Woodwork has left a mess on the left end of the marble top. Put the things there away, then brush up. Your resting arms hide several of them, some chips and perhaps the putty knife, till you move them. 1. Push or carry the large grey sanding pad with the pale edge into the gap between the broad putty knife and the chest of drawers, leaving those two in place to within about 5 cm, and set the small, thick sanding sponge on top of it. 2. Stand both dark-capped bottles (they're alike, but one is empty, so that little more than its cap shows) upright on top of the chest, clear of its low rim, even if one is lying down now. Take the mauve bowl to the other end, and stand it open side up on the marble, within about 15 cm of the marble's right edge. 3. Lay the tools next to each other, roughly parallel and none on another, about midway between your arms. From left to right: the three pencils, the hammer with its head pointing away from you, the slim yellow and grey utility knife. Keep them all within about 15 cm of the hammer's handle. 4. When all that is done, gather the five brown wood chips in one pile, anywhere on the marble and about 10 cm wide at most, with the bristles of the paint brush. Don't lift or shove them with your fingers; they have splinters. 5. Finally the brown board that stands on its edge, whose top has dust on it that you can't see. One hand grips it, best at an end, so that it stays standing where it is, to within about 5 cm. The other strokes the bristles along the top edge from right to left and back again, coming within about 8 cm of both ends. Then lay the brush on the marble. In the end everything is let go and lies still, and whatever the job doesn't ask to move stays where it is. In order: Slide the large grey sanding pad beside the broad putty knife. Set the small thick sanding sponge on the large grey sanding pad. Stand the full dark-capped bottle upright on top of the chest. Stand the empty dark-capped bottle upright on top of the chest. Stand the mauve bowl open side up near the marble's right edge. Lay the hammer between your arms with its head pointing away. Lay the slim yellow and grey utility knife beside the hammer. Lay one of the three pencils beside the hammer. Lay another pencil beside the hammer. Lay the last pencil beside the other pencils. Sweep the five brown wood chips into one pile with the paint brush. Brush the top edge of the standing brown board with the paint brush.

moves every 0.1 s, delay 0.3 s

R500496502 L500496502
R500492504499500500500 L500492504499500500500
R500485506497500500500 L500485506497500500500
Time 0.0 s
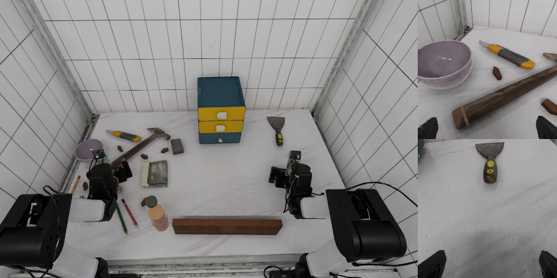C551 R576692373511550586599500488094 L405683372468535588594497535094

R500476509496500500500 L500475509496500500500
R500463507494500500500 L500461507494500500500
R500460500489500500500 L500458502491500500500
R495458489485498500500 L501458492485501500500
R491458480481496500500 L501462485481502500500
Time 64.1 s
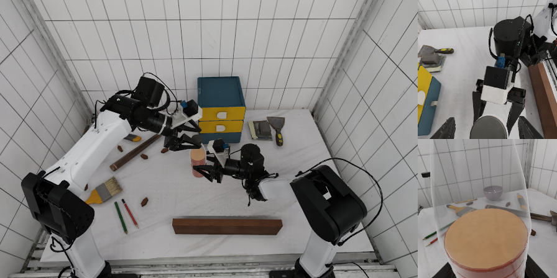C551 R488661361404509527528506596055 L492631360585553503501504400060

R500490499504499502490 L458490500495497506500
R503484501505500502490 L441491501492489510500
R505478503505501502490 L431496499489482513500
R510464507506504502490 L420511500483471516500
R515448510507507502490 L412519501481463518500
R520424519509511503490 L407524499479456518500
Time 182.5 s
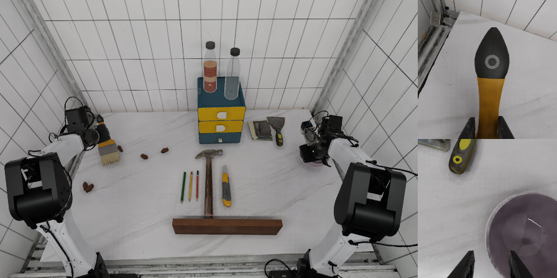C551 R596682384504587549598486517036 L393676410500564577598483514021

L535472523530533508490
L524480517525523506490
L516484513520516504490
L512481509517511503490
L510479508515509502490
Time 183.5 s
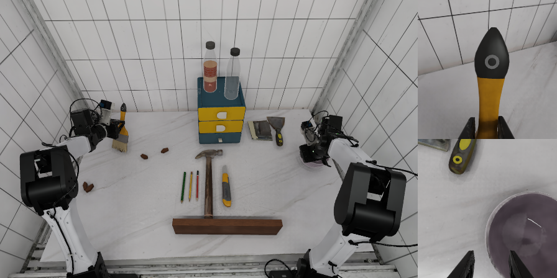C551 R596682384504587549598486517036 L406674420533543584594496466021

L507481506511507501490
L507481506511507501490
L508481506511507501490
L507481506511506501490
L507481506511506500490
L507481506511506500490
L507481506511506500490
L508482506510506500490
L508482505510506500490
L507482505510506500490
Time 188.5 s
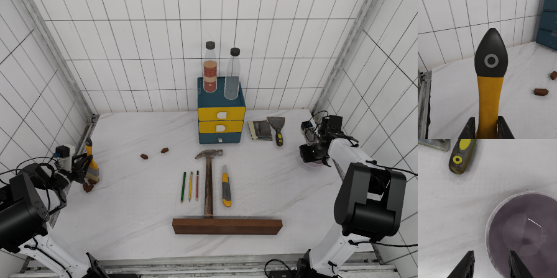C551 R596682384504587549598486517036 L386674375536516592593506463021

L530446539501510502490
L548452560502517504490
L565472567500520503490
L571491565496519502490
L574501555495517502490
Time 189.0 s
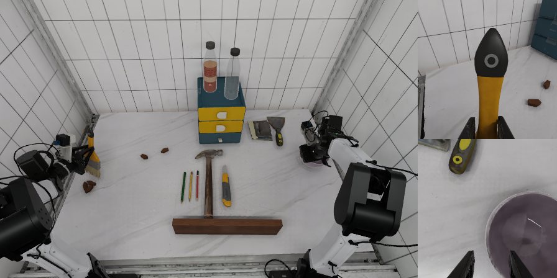C551 R596682384504587549598486517036 L394661385543519588589504455021

L576498550497516503490
L581492543499516504490
L585490538501516505490
L588493529500515505490
L589497523500515504490
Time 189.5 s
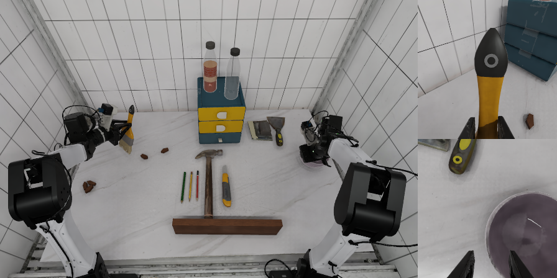C551 R596682384504587549598486517036 L431662411566528570573501431021

L584502514498513504490
L579505509498511504490
L558514503498508504490
L540520502499505503490
L518519503
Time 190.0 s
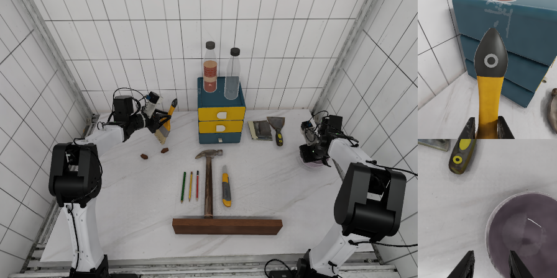C551 R596682384504587549598486517036 L465665418576535555559500419021

L504513507
L498500508505500499490
L499492507506501498490
L499490506507501498490
L499490506507502498490
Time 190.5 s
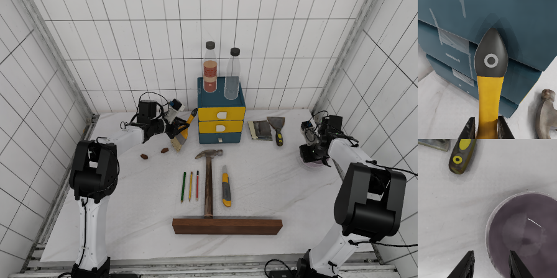C551 R596682384504587549598486517036 L476675417576542549556496417021

L500490506507502498490
L500489506507502498490
L499489506507502498490
L500489506507502498490
L500489506507502498490
L500489506507502498490
L500489506507502498490
L499489506507502498490
L500490506506502498490
L500491504505502498490
L501492503504502498490
L501491503504502498490
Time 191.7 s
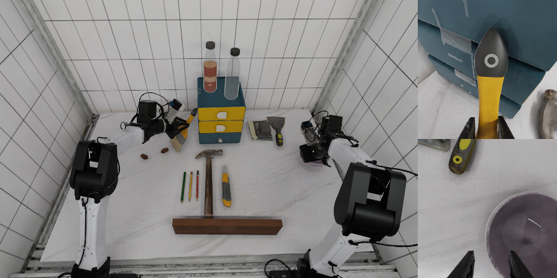C551 R596682384504587549598486517036 L476675418576541550556498417021

L501491502504502498490
L501492502504502498490
L501492502504502498490
L501492502503502498490
L501493501503502498490
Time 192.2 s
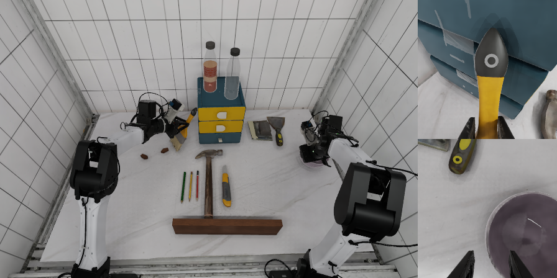C551 R596682384504587549598486517036 L476674418576540551556499417021

L501493501503502498490
L501493501503502498490
L501493501503502498490
L501493501503502498490
L501494501502502499490
L500495501
L500495501
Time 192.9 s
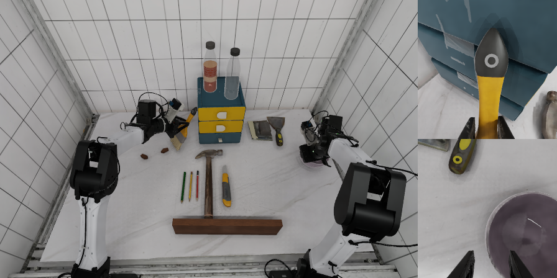C551 R596682384504587549598486517036 L476674418577539551556499417021

L499498502502501498490
L497501503503501498490
L494509505502500498490
L492517505
L492519504
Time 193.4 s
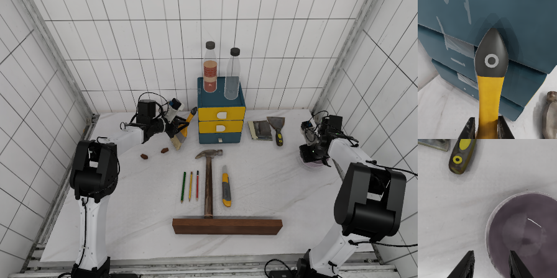C551 R596682384504587549598486517036 L475674419577538551556500417021

L494518502500500499490
L497508501
L498509500
L495504495500500500490
L491499491501500501490
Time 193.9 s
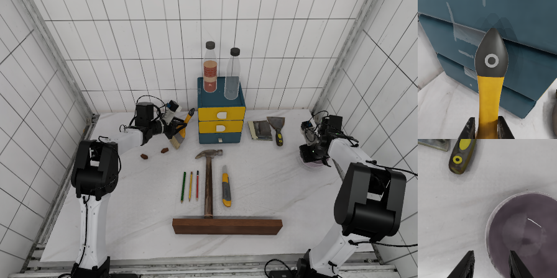C551 R596682384504587549598486517036 L473677421577536552556501417021

L478501482
L466503475498499503490
L454505469496499504490
L450505467495499504490
L451505465495500504490
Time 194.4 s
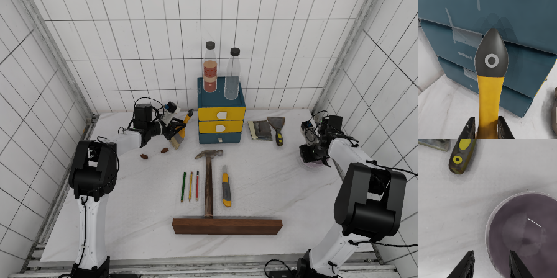C551 R596682384504587549598486517036 L468677416577534553556504417021

L455505463495501504490
L458505462495502503490
L459505460495502503490
L459504459495503503490
L459504459495503503490
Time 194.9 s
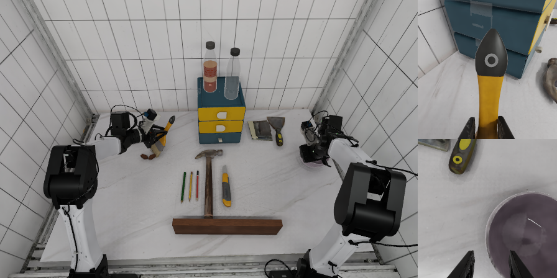C551 R596682384504587549598486517036 L450678407575538555558504418021

L460504459495503503490
L461504458495503502490
L462503457495503502490
L463503456495503502490
L463502457496503502490
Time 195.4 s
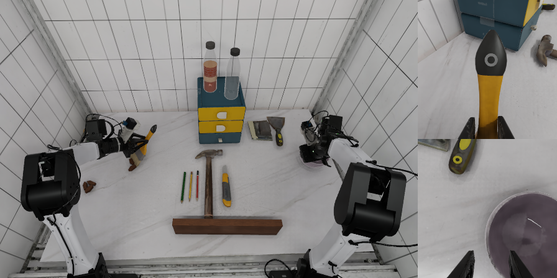C551 R596682384504587549598486517036 L431679396573542554558504419021

L464501459496504502490
L465503459495504501490
L464504459495503501490
L468503462495503500490
L474502466495504499490
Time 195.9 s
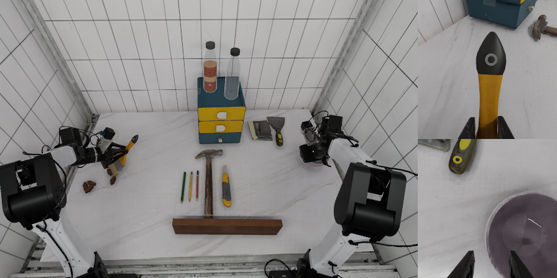C551 R596682384504587549598486517036 L413681385570546554558505419021

L485501473495504498490
L494500478496504498490
L501500483496503497490
L504500487496503497490
L506492490496502497490
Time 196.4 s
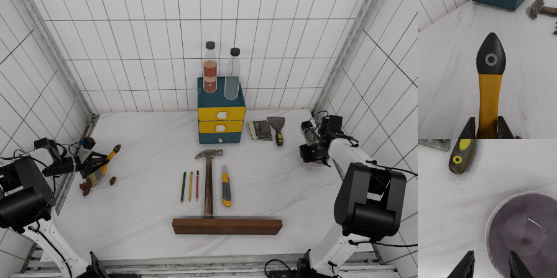C551 R596682384504587549598486517036 L399682375569550553557507418021

L508485492496501497490
L510477493495501496490
L513470495495501496490
L512466495495501496490
L513466494495500496490
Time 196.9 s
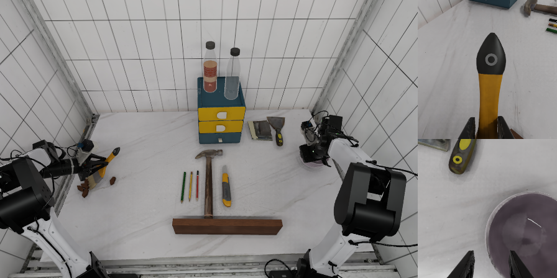C551 R596682384504587549598486517036 L400681374570550551556506417020

L513468493496500496490
L512469492496500497490
L510474493497500497490
L509478493497500497490
L509481493497500497490
